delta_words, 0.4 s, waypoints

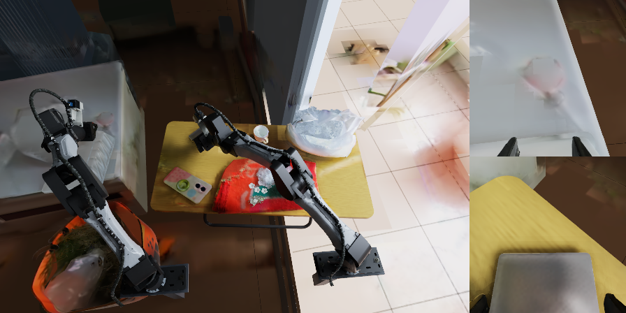R -147 947 666, -53 63 57, 73 0 68, 93. L -573 858 648, -2 64 77, 100 1 2, 44. Camera 968, -2 86 51, 100 2 0

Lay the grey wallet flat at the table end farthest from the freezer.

R down 3 near 1 tipaway 0 L left 1 down 9 near 14 tipnear 1 tipright 1 open 1
